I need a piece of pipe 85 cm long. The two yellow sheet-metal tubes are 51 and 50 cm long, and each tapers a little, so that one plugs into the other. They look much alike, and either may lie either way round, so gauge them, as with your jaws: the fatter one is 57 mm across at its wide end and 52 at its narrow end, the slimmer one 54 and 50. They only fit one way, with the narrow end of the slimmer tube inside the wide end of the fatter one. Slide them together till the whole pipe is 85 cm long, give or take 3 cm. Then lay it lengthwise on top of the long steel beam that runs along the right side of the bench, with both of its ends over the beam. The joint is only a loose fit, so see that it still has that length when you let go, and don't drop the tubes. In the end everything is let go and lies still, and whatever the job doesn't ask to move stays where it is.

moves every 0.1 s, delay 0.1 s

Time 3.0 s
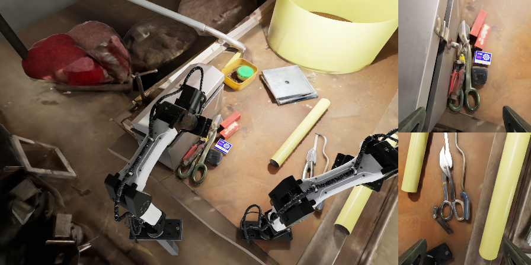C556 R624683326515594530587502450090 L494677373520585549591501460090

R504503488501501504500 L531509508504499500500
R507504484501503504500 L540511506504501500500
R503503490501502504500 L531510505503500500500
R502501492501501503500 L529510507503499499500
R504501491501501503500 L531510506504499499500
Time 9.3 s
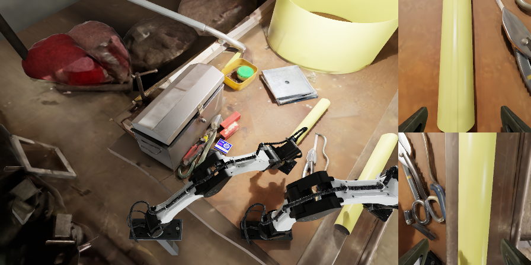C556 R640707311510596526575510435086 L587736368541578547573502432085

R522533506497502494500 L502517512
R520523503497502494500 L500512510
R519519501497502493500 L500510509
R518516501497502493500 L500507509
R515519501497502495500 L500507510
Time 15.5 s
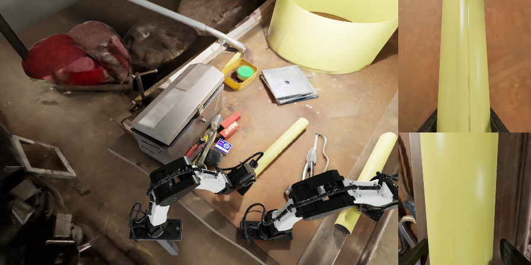C556 R648723314517596522574503433084 L544746346544579543568502427049

R513462518504500498500 L490500490501502499514
R513468523504500500500 L494500492
R516478529504500502500 L499498495
R520490532504500504500 L504493498502501497493
R522501533504500505500 L504493499502501497505
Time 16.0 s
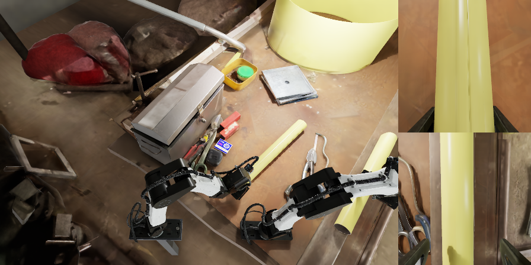C556 R656706321526593526575498433084 L539748342543580541567503426061

R524504533504500504500 L504493499502501497508
R525503534504500503500 L504493499502501497523
R528502535504501502500 L504493499502501497517
R529503536504501502500 L507482502501501498509
R529505536504501502500 L510472506499501500500
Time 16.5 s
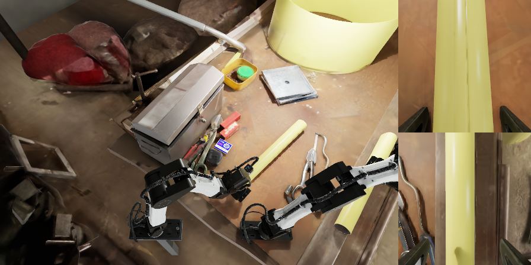C556 R666702334527592530575500434084 L539748342543580541566503425083

R525507531504501502500 L518462514498500501500
R522508527503500503500 L528453522498500500500
R520509525502500503500 L530452526498500501500
R517509522502500503500 L526466530496499504500
R512512519502500504500 L524483532495499508500
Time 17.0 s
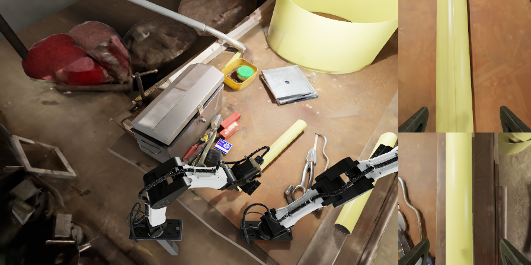C556 R677699345530589534575500433084 L550730347545580539565501424083

R509513515501500504500 L523497532493499510500
R507514511501500504500 L513505523494499509500
R505515509500500504500 L513502523495499508500
R503515507500499504500 L514500524495499507500
R503514506500499504500 L520497528496499505500
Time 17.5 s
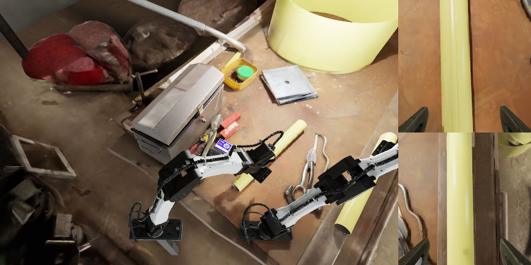C556 R678699347530589534574501433084 L560728355537586535565502424083

R503515506500499503500 L516499527496499505500
R503515506500499503500 L510502522496499505500
R502514505500499503500 L508504519497499505500
R502508505 L505505516497499504500
R501502503 L504504516498499503500
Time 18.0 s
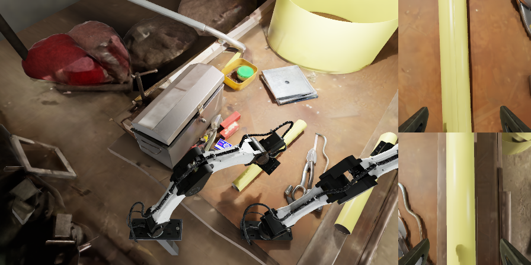C556 R679703348527590533574503433084 L566727361534588532565502424083

R501497502 L504504516498499502500
R500496502 L505503517498498502500
R500496501 L506503518498498502500
R500497501 L505504517498498502500
R500497500 L502505515
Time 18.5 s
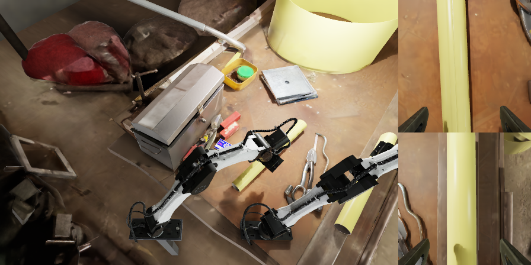C556 R679704349526590534575503433084 L569726363533589530565502424083

R500497500 L499506513
R500498500 L498506512
R500498500 L499506512
R500498500 L500505512
R500498500 L500505513
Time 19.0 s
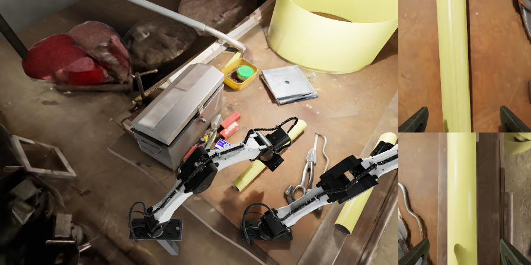C556 R679704349526590534575504434084 L569726364531590529565502424083

R501498500 L500504511
R500498500 L500502507
R500498500 L501500502
R500498500 L502499499
R500498500 L502499499
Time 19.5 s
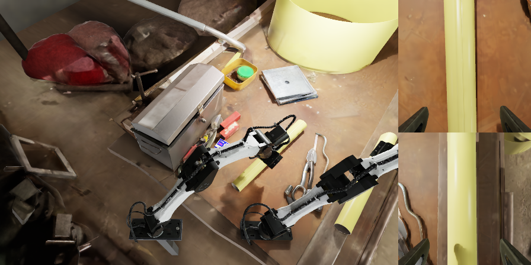C556 R679704349526590534575504434084 L569728367530591530566502425083

R500498500
R500498500
R500498500 L500501498
hold
R501498500
hold
hold
R501498500
hold
R500498500
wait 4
R504505505 L504507506
R508513511 L509513511
R514524518 L516522518
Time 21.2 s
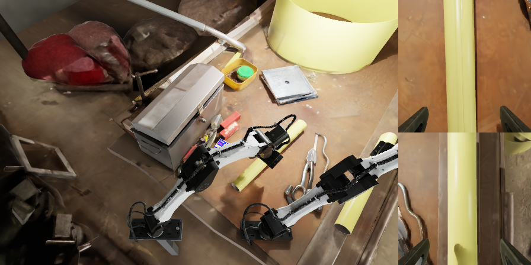C556 R679703349526590535575504434084 L570728367531590530566502425083

R518534522 L518525521501499500500
R521544521499500501500 L515523522
R517543513498500503500 L508513518
R515540507498501502500 L505509515
R513534504 L504507513
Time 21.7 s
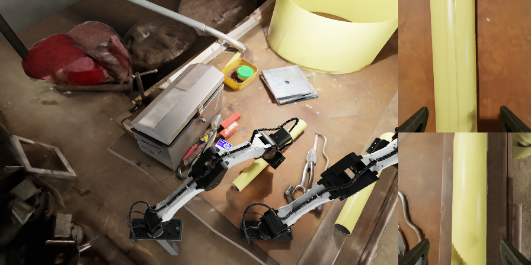C556 R682711357526589536576504435084 L576739372529591529566503425083

R512533504 L505509512
R509539503497501503500 L504511512
R505544502496501505500 L505509512501499498500
R504546501496501505500 L506505513502499497500
R503545500496501505500 L507502514503499496500
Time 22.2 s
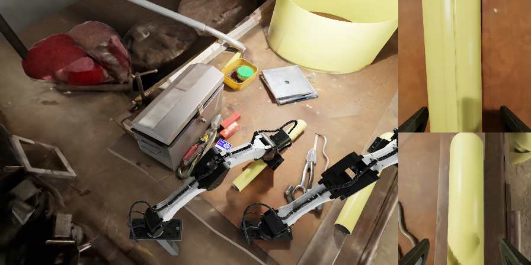C556 R685711359530587538576502435084 L576745373527592528566503425083

R503544499496501505500 L507501513503499495500
R503543498496501505500 L508503513503499495500
R502543498495501505500 L506504512502499496500
R501541497495501506493 L504505510502499497492
R500539497495501506493 L503504509501499498492
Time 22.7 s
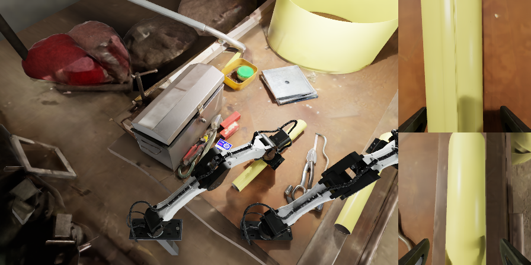C556 R686714360530587539576502435081 L577746374528591529566503425080

R500537496495501506495 L503502509502499497500
R500535496495501505500 L503501509502499497500
R500535496496501505500 L503500509502499497500
R499532496496501505500 L501501508
R499521496497501503491 L500502505501499499492
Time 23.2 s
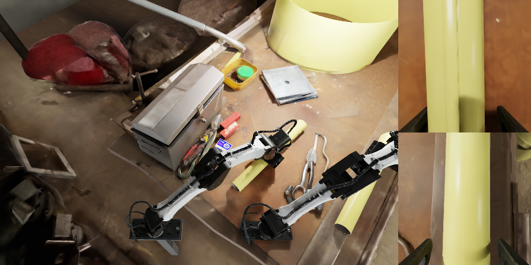C556 R686720360527589537576504435077 L578746375530590530566503425076

R501507497498501501491 L500503502500500500492
R502498499 L500504499500500501495
R502497499 L500503498
R501497500
R501496500
